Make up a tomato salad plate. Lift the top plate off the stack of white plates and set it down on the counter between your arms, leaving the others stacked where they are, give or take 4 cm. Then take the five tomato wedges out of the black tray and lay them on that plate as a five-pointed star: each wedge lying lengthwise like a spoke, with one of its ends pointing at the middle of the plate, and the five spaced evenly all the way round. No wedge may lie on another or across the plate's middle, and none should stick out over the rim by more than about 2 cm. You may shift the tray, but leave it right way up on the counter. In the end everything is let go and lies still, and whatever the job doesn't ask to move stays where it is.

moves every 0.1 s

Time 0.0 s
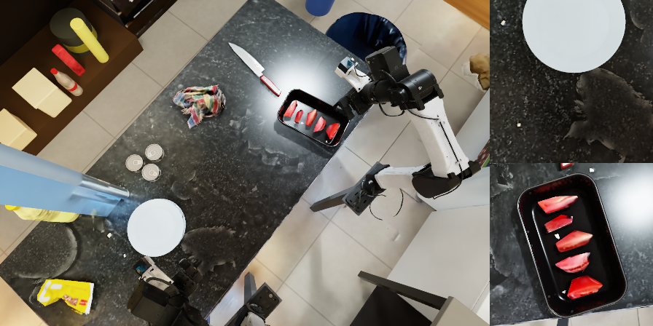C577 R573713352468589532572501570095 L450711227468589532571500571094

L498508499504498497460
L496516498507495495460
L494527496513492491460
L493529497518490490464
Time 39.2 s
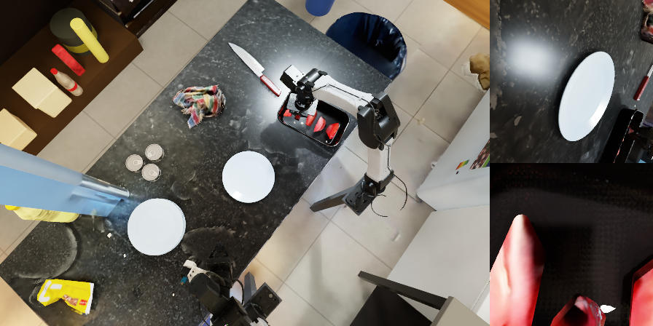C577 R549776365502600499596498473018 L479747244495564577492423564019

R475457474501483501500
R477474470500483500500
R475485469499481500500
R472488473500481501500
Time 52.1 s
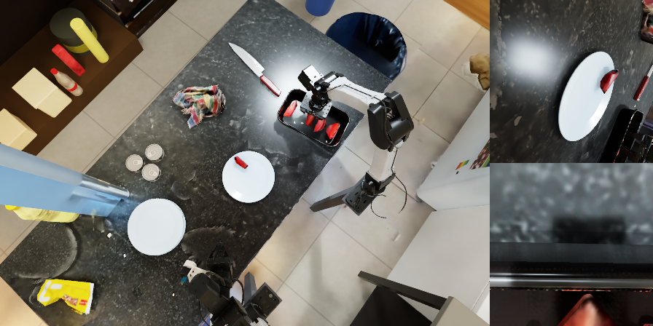C577 R564784367501600500589499455048 L479747244495564577492423564019

R499506500
hold
hold
hold
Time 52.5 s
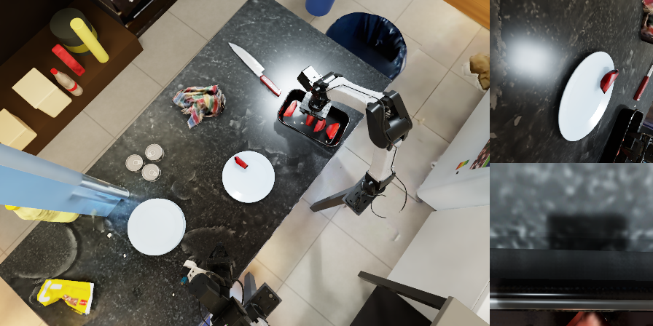C577 R564785367502600500590499456048 L479747244495564577492423564019

hold
R500499500500500500495
R500499500500500500495
R500499500500500500493
R500500500500500500493
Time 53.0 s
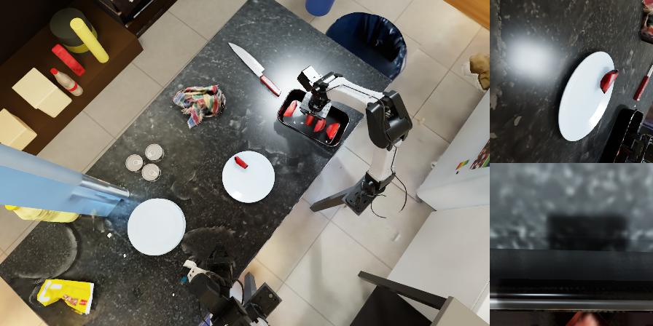C577 R564785367502600500590498456040 L479747244495564577492423564019

R500499500500500500493
R500500500500500500493
R500500500500500500493
R500500500500500500493
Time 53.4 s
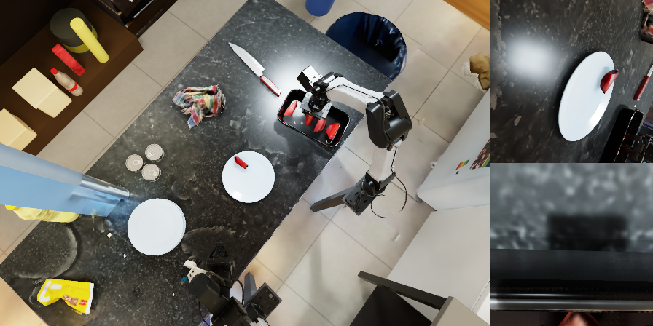C577 R564785367502600500590498456030 L479747244495564577492423564019

R500499500500500500493
R500500500500500500493
R500500500500500500493
R500500500500500500495
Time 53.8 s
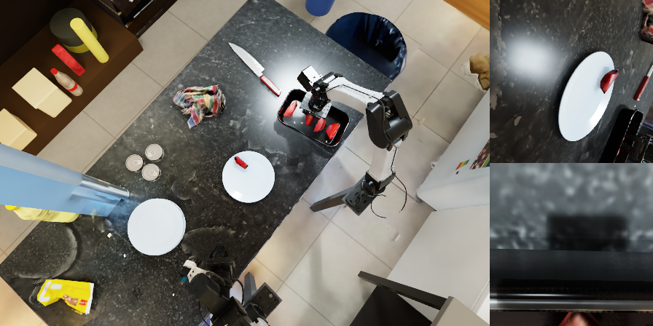C577 R564785367502600500590498456028 L479747244495564577492423564019

R500500500500500500506
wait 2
R500489500
R500479500
R496458495
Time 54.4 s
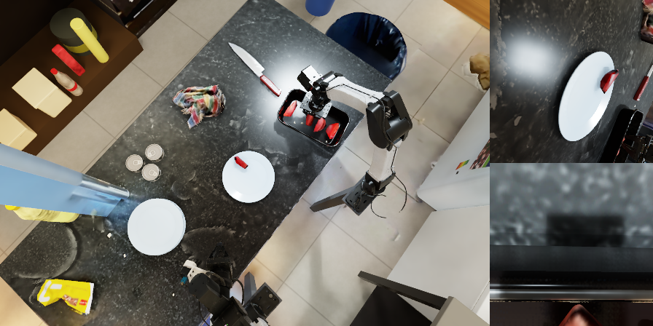C577 R564783367503600499590497456028 L479747244495564577492423564019

R492440492501498501500
R484445481501496501500
R478458468501493501500
R475476458499493500500
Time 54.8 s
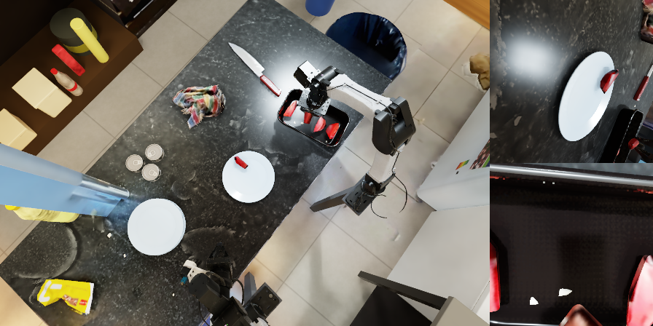C577 R558771362502600500593499462028 L479747244495564577492423564019

R483486467499496500500
R484490470500497500500
R482491469500497501500
R477491464501495501500
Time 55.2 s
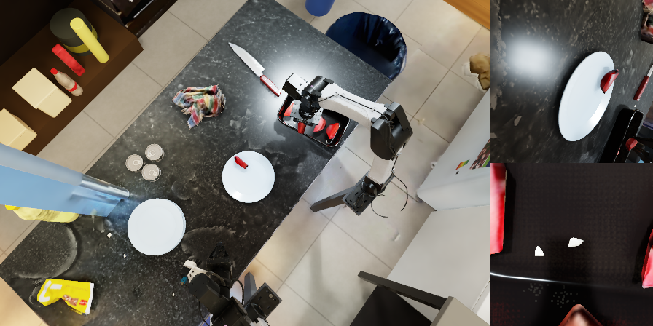C577 R551770353503600499595497470028 L479747244495564577492423564019

R480490469501496502500
R480490469501496502500
R480490470501497502500
R476491466501496502500
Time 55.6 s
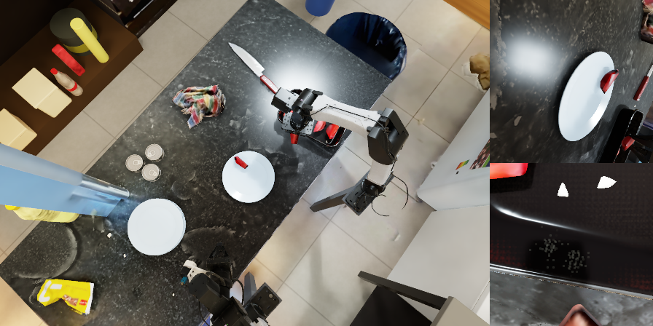C577 R544771343504600499597496477028 L479747244495564577492423564019

R480491471501497502500
R479491472501497502500
R477491472501497502500
R472491468500496502500
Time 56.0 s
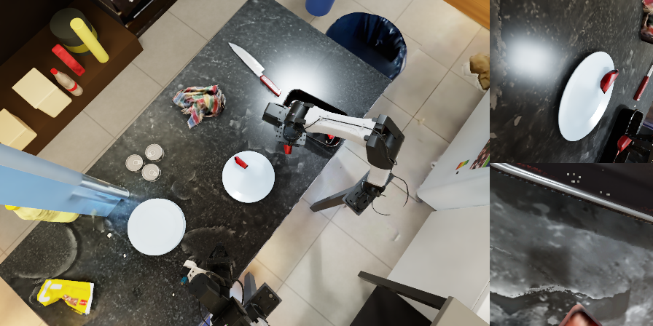C577 R536769333503600500599497485028 L479747244495564577492423564019

R476494473500496502500
R478498472499496500500
R479499471499496500500
R473498467499495500500
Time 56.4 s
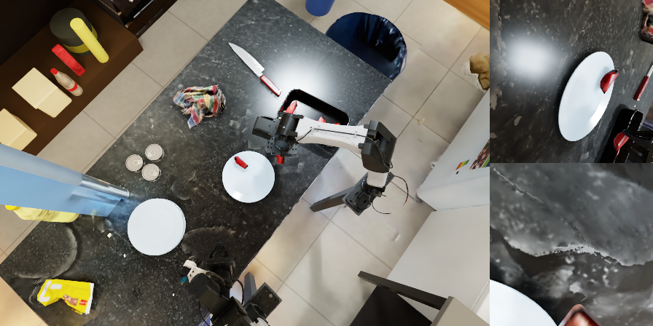C577 R529769324502600501600498492028 L479747244495564577492423564019

R478497471500496501500
R478497471499497500500
R478497471499497500500
R472497467499495500500
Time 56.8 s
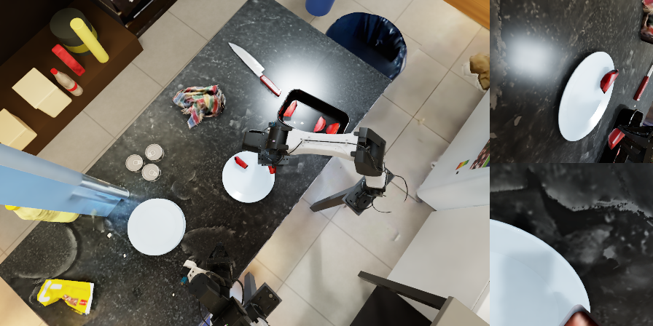C577 R521769315502600501600498500028 L479747244495564577492423564019

R479498471499496500500
R481498470499496499500
R481498470499496499500
R475498465499495499500
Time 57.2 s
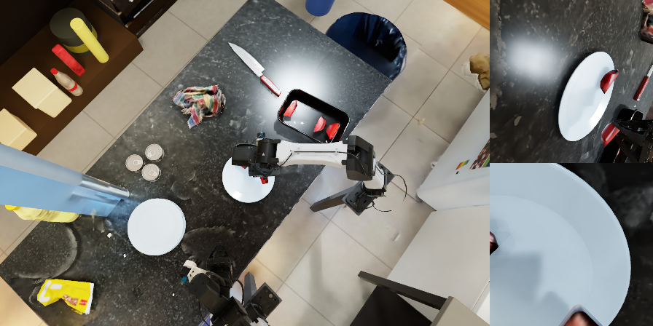C577 R513770306501600501600499507028 L479747244495564577492423564019

R481498470499496499500
R483504470499496499500
R486509474499497498500
R484511474499496499500
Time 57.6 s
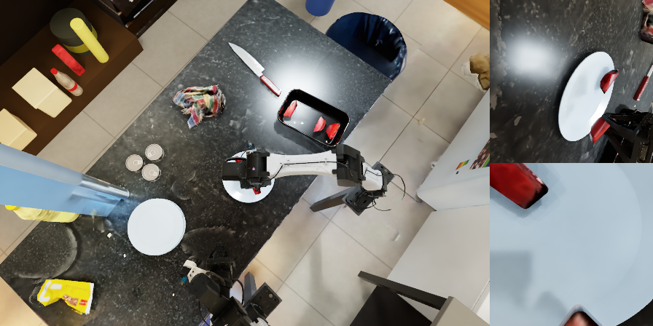C577 R506772297501600502599499514028 L479747244495564577492423564019

R486511477499497499500
R492511484
R496511492
R498512497
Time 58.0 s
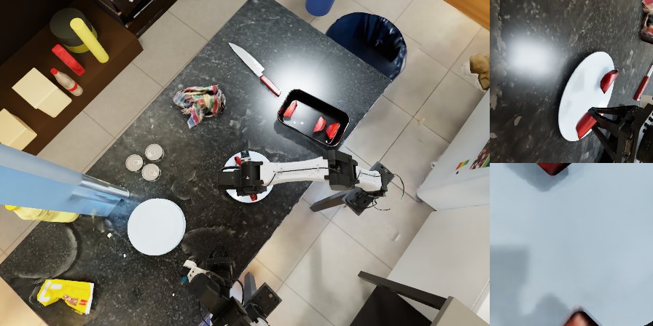C577 R503775292502600502598498517028 L479747244495564577492423564019

R498513497
R499513497
R499512497
R499512497
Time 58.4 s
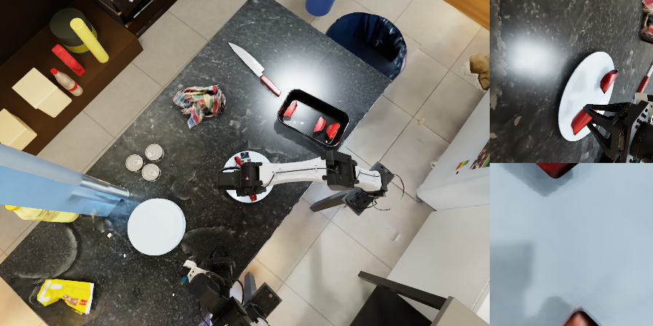C577 R503778292502600502599498517028 L479747244495564577492423564019

R500513497
R500513497
R500511497
R500507497
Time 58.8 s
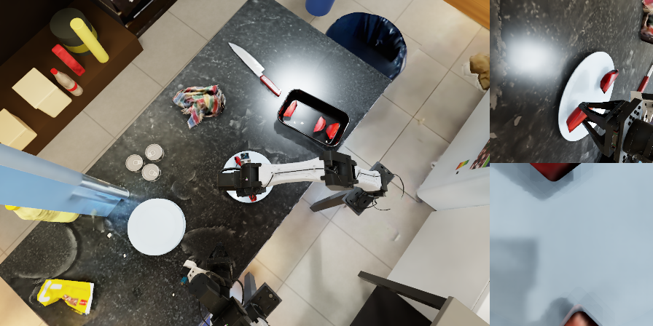C577 R503781292502600502599498517028 L479747244495564577492423564019

R500505497
R501504497
R501504497
R502504497
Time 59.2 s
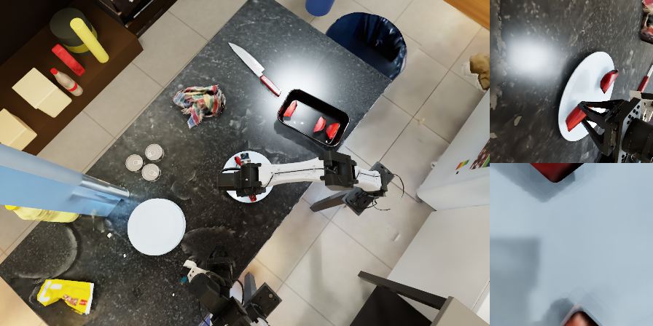C577 R503781292501600502599498517028 L479747244495564577492423564019

R501503497
R501502498
R500501498
R500501498
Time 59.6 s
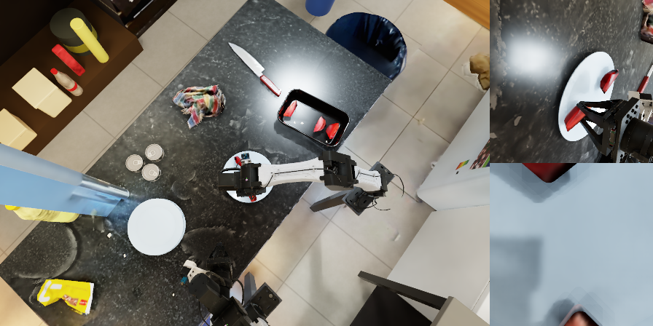C577 R503782292502600502599498516028 L479747244495564577492423564019

R500501498
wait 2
R500500499500499500515
R500500499500499500515
R500500499500499500510
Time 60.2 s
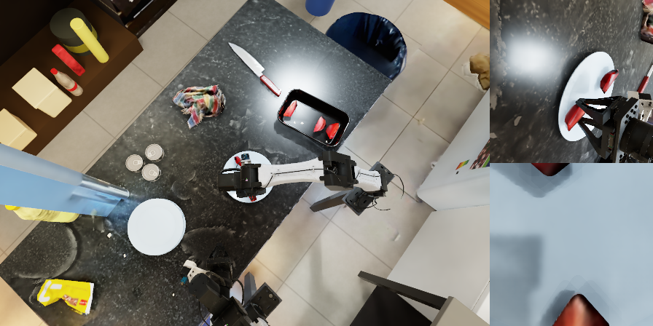C577 R503782292502600501599498516042 L479747244495564577492423564019

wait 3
R500490501
R500481501
R499461505501497500500
R497444509501494501500
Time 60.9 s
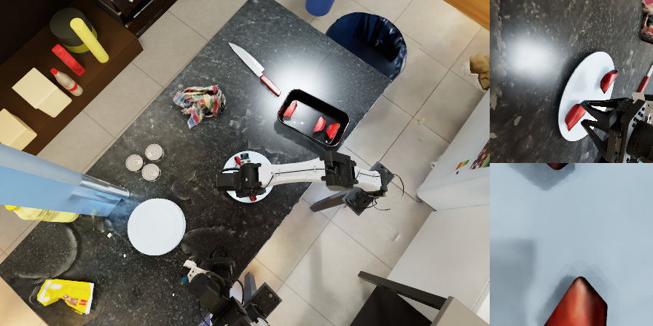C577 R502777291501600501599499517042 L479747244495564577492423564019

R496447519502486502500
R500461527503480501500
R504477534504476499500
R502483538504474500500
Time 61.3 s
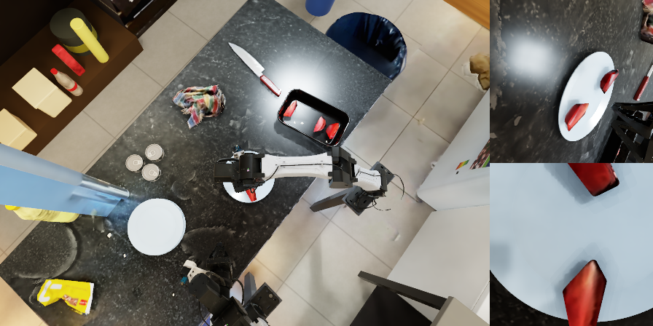C577 R499765297497600501594502534042 L479747244495564577492423564019

R497483537504472502500
R494485534505472503500
R495489525504478502500
R496490522504481502500
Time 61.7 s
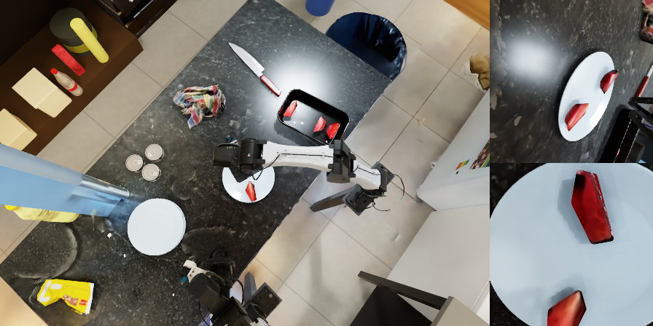C577 R498762305494600501584504554042 L479747244495564577492423564019

R497491520504483502500
R496490521503484503500
R496489521503487503500
R496490517503490503500
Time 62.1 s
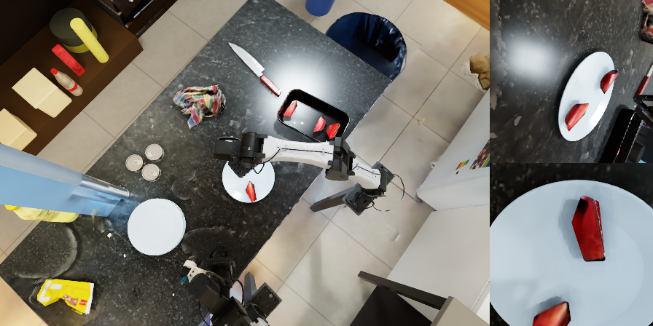C577 R497761310492600502575505566042 L479747244495564577492423564019

R496491514503491502500
R496492512502492502500
R496491514502492502500
R497491516502492502500
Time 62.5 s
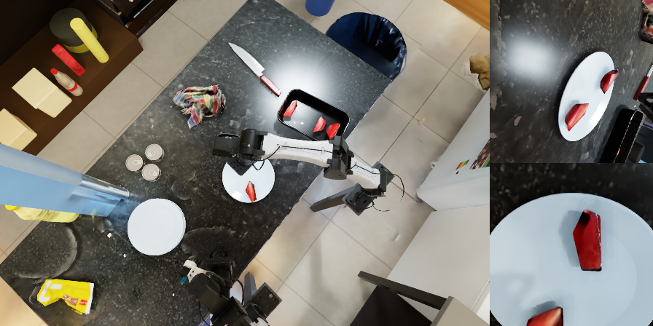C577 R496760312491600502570505572042 L479747244495564577492423564019

R498491514502494502500
R498493510501496502500
R499494506501497502500
R499494505
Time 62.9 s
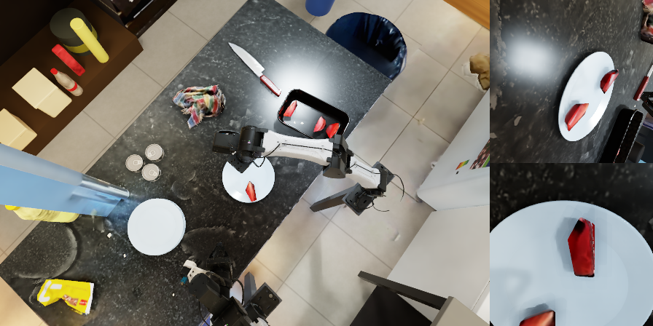C577 R496760313491600502567504574042 L479747244495564577492423564019

R499494505
R499494505
R499494505
R499494504
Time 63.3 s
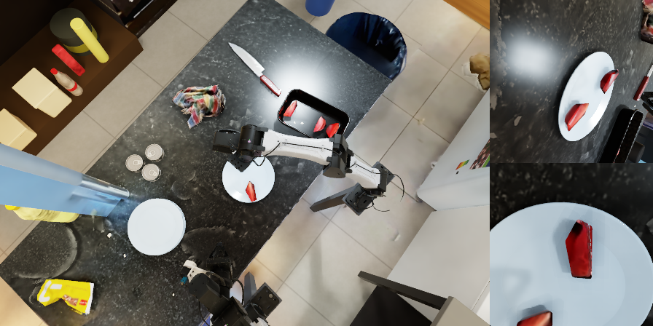C577 R496760314491600502566504575042 L479747244495564577492423564019

R499494502
R498494501
R498494500
R498494500
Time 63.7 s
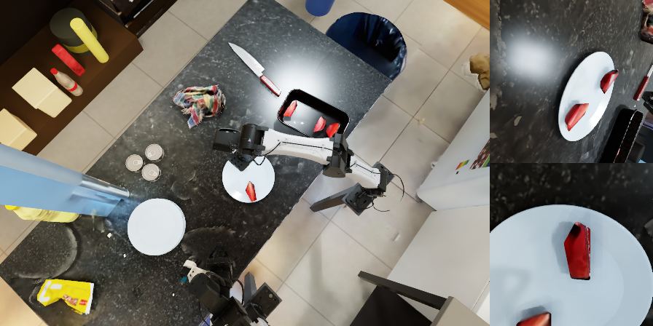C577 R496760315490599502566505575042 L479747244495564577492423564019

R499496500
R500497500
R500498500
R501498500
R501498500
R500498500
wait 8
R498509502500499498500
R496520505500498495500
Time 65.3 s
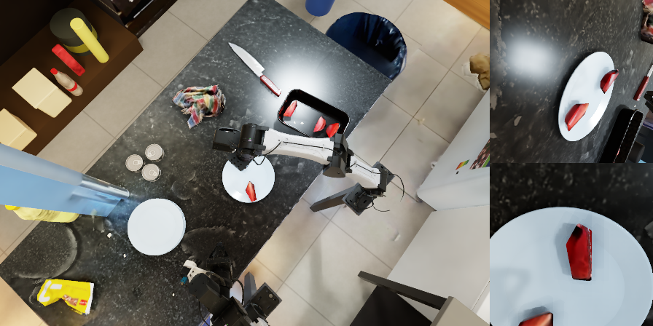C577 R495758315488599503566506575042 L479747244495564577492423564019

R494533508499497493500
R495551510499497490500
R501553507498498488500
R503551505498498488500
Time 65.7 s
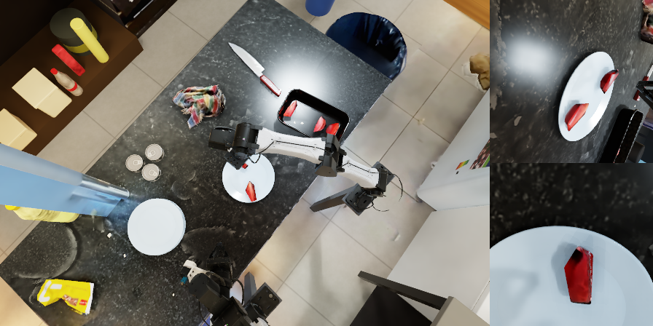C577 R492765317492600502564503576042 L479747244495564577492423564019

R502544503498498490500
R501536502499499492500
R504537501499499492500
R506537501499500492500
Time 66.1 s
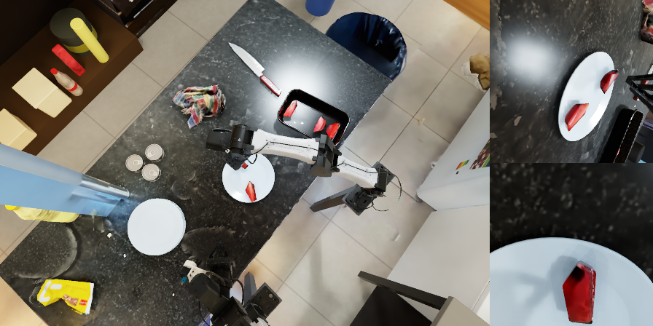C577 R492770318495600502564502577042 L479747244495564577492423564019

R506538501499500493500
R506536501499500493500
R504534501499500494500
R502530502499500495500
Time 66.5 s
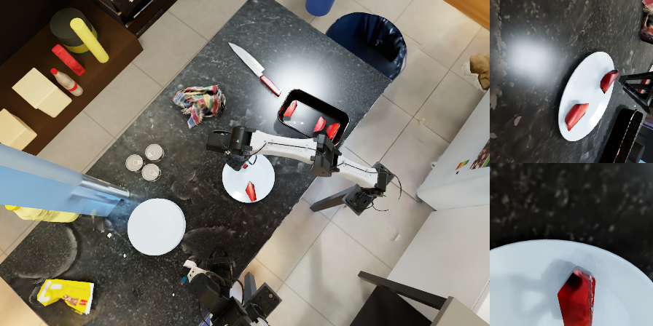C577 R492773317497600501564501577042 L479747244495564577492423564019

R503533501499500495500
R505536501499500494500
R506538501499500494500
R505532501499500495500
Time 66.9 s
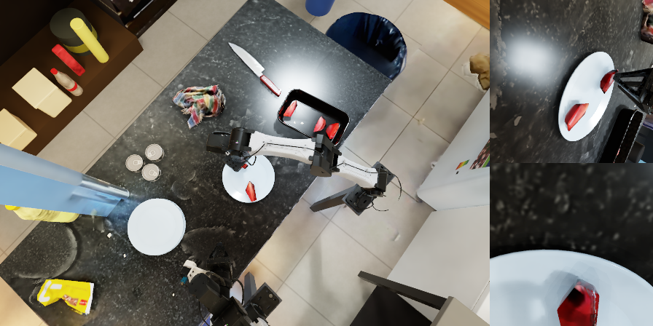C577 R492777317497600501564501577042 L479747244495564577492423564019

R504527501499500495500
R504522501499500496500
R504521501499500496500
R504521501499500495500
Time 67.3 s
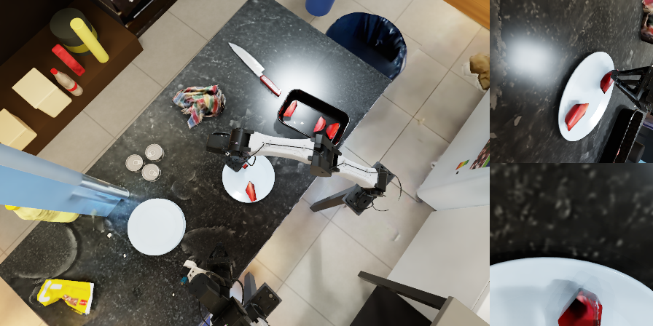C577 R492778318497600501564501577042 L479747244495564577492423564019

R505521501499500495500
R506520500499500495500
R505516500499499496500
R503509499
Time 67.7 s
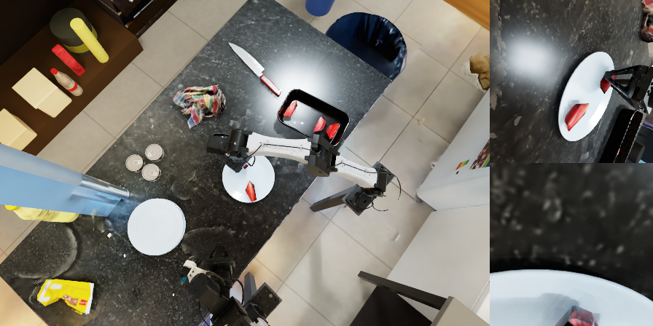C577 R493782318500600501564499577042 L479747244495564577492423564019

R501504500
hold
hold
hold
R500500500500500500495
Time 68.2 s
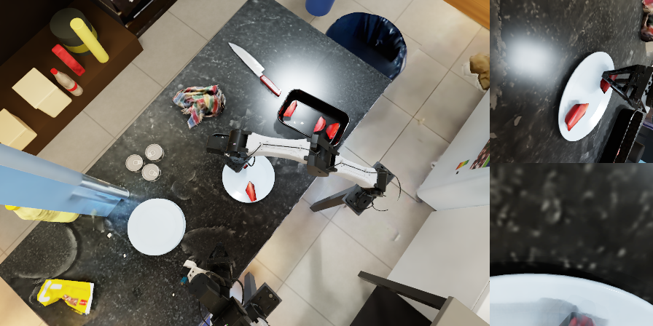C577 R493783318501600501563499578041 L479747244495564577492423564019

R500500500500501500495
R500500500500501500493
R500500500500501500493
R500500500500501500493
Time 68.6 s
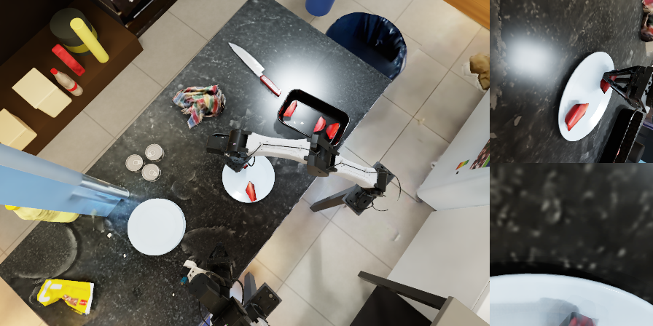C577 R493783318501600501563499578032 L479747244495564577492423564019

R500500500500500500493
R500500500500500500493
R500500500500500500493
R500500500500500500493
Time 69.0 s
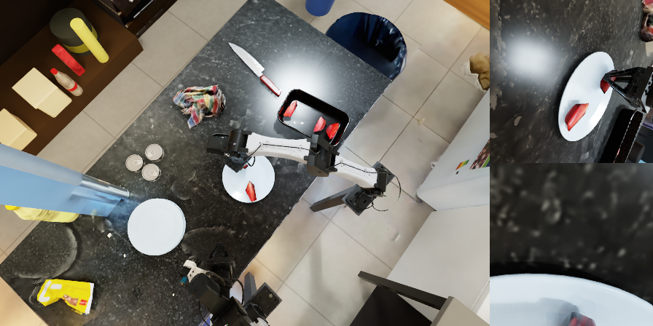C577 R493783318501600501563499578021 L479747244495564577492423564019

R500500500500500500493
R500500499500500500493
R500500499500500500493
R500500500500500500493
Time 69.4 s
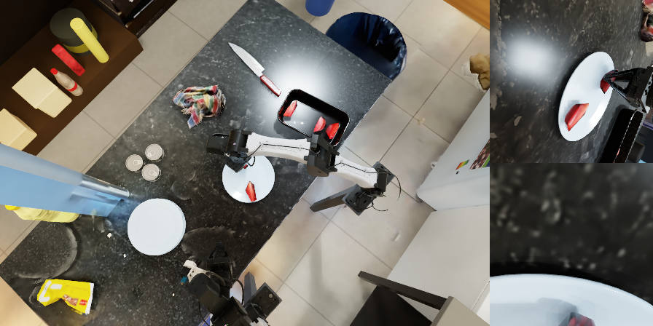C577 R493783318501600501563499578018 L479747244495564577492423564019

R500500499500500500495
R500500499500500500506
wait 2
R500494499
R500489499
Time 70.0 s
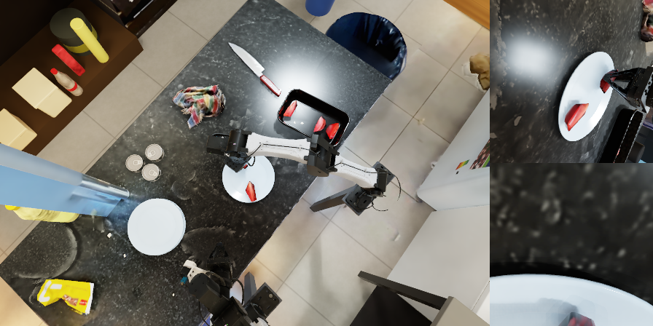C577 R493783318501600501563499578018 L479747244495564577492423564019

R496487496500503500500
R493487493500506500500
R494492493500506500500
R499498493500506498500
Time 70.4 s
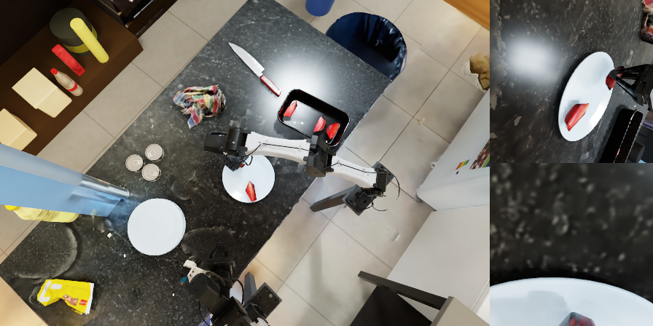C577 R491781318499600501567500574018 L479747244495564577492423564019

R501501490500505498500
R497501490500505499500
R497502492500503500500
R498504494
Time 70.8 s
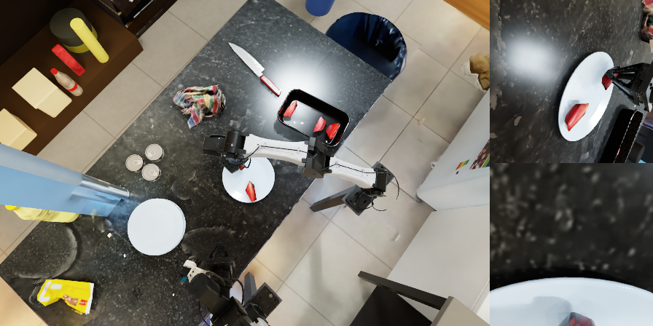C577 R490782317500600501570499571018 L479747244495564577492423564019

R500504496
R499502496
R498498497
R499498496
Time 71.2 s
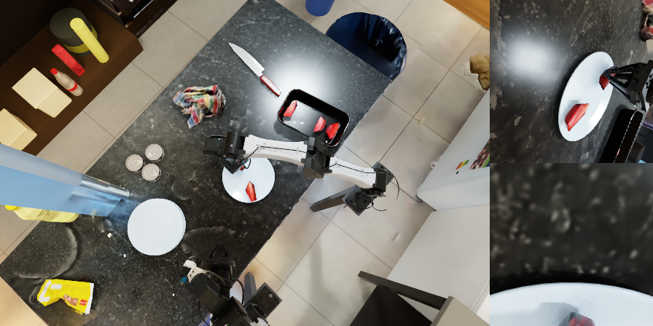C577 R491783317501600501571499571018 L479747244495564577492423564019

R499498496
R499498496
R499498497
R499498496
R499498497
R499498497
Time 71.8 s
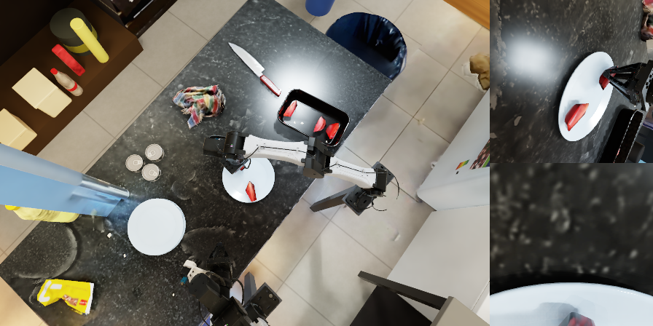C577 R491783317501600501571499571018 L479747244495564577492423564019

R499498497
R499498497
R499498497
R499498498500500500515
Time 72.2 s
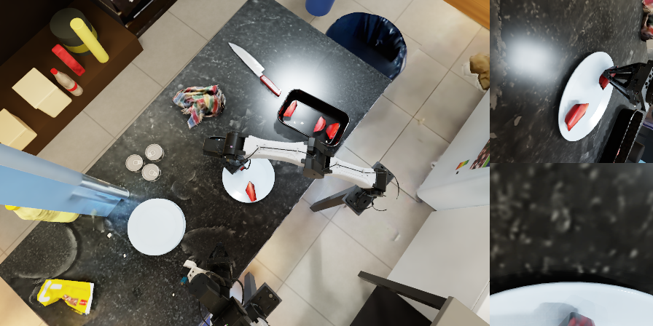C577 R491783316501600502571498571020 L479747244495564577492423564019

R499498498499500500515
R499498499499500500510
R500498502
R501499504
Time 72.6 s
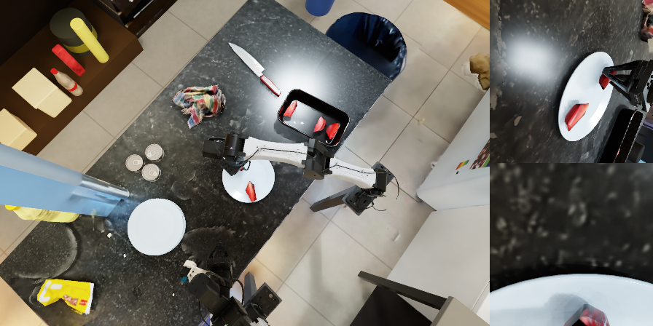C577 R490782315500600501570499571032 L479747244495564577492423564019

R502502504
R501493503500500500500
R501484502501500502500
R506466503501502504500
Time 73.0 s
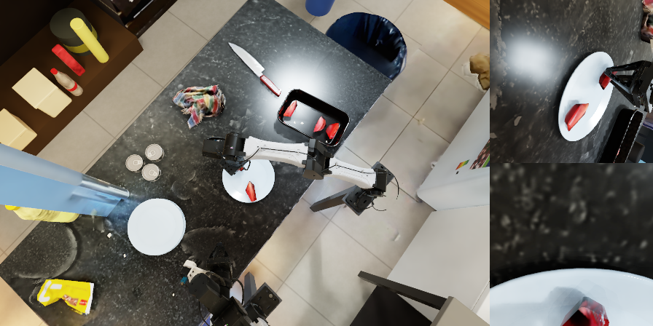C577 R490781315500600501570499571032 L479747244495564577492423564019

R512450506501505506500
R524449512501511503500
R531453519501517501500
R530468520500517499500
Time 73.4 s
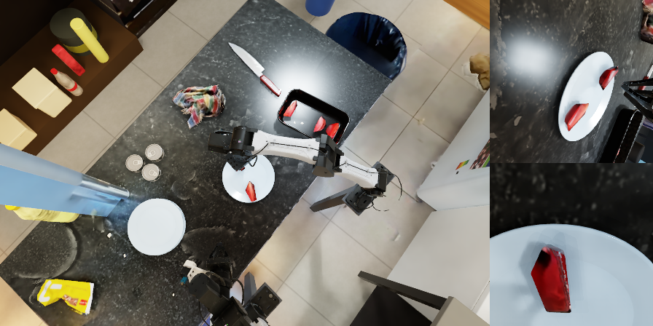C577 R496770318500600501577500564032 L479747244495564577492423564019

R535485520500519498500
R538492519500520499500
R532490516501517502500
R525483519502518507500
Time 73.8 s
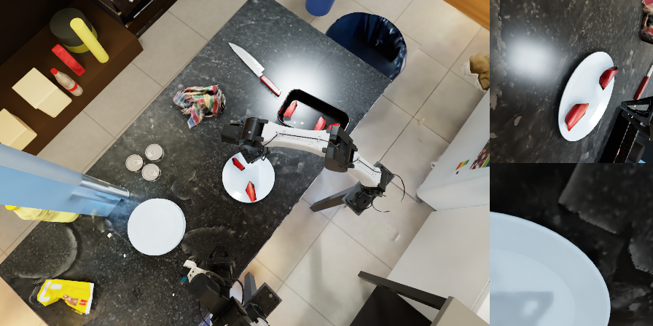C577 R510772322508600499587493549032 L479747244495564577492423564019

R523482522503519509500
R522486518503517507500
R524488520503518506500
R527489521503519506500
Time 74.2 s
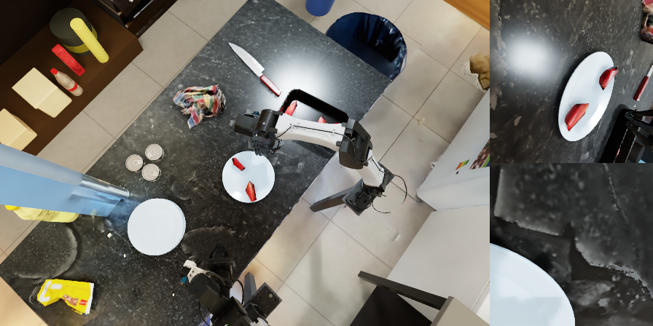C577 R519770328506600498594495533032 L479747244495564577492423564019

R526490518503517505500
R528488520503519506500
R529489521504519506500
R527491517503517505500
